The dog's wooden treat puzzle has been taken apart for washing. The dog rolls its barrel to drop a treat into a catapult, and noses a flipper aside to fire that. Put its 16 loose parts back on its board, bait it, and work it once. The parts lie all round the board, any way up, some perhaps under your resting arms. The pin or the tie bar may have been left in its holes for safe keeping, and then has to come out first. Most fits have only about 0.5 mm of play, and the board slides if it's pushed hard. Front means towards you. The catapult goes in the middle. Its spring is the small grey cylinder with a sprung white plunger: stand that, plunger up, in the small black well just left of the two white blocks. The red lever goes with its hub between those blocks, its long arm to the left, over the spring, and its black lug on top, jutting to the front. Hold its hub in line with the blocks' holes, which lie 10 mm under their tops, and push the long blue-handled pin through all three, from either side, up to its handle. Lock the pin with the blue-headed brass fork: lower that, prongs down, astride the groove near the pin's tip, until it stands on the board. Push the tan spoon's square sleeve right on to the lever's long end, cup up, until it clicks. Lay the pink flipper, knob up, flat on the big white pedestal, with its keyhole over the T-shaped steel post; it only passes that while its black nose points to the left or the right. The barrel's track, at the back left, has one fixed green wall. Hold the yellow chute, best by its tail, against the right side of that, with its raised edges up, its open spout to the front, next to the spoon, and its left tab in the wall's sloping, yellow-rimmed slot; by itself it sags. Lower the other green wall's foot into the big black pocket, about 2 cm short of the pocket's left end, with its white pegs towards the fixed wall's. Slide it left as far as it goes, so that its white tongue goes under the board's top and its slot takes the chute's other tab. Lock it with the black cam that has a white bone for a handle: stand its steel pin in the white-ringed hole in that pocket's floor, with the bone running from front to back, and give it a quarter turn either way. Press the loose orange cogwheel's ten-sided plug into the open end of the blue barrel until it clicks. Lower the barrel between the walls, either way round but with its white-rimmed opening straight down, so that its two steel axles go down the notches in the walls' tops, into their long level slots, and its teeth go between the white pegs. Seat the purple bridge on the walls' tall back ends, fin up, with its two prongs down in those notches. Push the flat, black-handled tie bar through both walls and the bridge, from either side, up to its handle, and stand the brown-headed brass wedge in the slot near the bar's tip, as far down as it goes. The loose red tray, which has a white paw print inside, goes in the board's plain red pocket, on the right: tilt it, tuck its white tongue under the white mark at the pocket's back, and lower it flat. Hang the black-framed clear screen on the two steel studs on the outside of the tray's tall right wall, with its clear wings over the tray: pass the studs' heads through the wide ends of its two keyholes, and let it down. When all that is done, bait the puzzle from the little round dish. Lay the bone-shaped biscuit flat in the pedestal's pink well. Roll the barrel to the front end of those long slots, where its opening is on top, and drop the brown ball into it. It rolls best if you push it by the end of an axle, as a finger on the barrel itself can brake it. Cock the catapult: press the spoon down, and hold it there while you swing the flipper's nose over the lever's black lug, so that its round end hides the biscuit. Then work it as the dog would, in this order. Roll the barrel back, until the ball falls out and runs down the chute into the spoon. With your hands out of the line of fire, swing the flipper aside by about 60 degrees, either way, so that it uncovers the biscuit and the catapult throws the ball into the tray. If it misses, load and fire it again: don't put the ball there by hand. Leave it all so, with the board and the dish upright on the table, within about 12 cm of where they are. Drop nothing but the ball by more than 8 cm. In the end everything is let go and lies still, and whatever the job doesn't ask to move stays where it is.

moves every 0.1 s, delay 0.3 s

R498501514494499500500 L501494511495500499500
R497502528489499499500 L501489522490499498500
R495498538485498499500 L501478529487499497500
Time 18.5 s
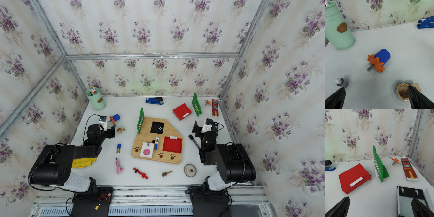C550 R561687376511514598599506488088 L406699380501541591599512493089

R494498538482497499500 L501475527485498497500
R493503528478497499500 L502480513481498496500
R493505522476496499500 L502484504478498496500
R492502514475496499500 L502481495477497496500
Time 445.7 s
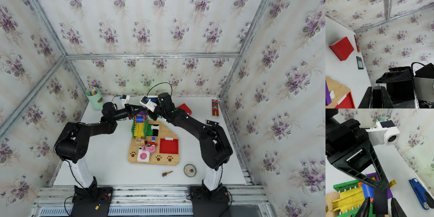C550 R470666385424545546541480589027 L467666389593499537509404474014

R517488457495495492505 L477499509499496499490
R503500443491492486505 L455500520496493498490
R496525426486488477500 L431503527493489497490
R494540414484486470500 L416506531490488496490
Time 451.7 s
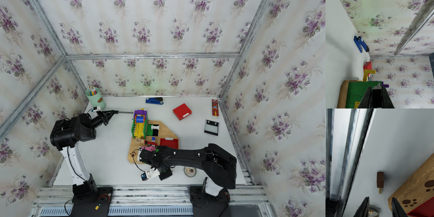C550 R499709306508600503462500593031 L413691403573500568500400500014

L506498501
L506498501
L506498501
L505498501
L502498500
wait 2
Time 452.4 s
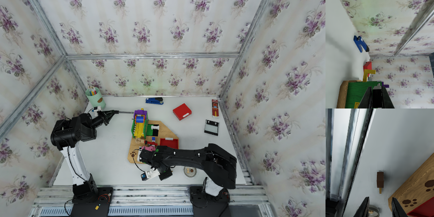C550 R499709306508600503462500593031 L415691403574500568500400500014

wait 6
L501499500
L504500500
L505499501500501500490
L507499501
L508499501
L508499501
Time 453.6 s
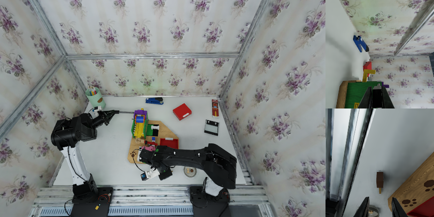C550 R498709306508600503462500593031 L415691403574500568500400500014

L505499501
L504499501
L503499501
L503499501
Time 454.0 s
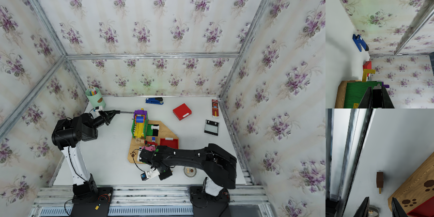C550 R498709306508600503462500593031 L416691403574500567500400500014

L503499501
L503499501
L503499500
L502499500
L502499500
L502499500
L502499500
hold
L502499500
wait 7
L503499499502501501490
L504498497
L505498497
L506498497
L506499497
L503499498502499500490
L503500497
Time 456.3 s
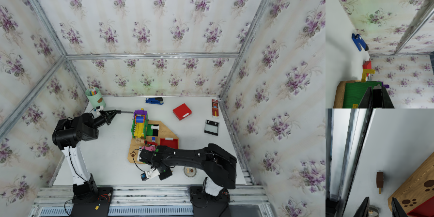C550 R498709306508600503462500593031 L419691403575500566501400499014

L504500497
L504499497
L504499497
L500500500500500500490
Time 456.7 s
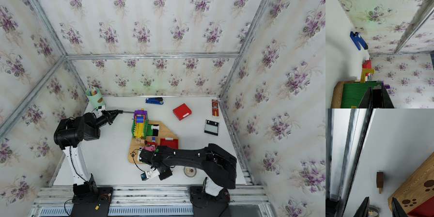C550 R498709306508600503462500593031 L422691403575500566501400499014

L500500500
L498500500
L498500500
L497500500
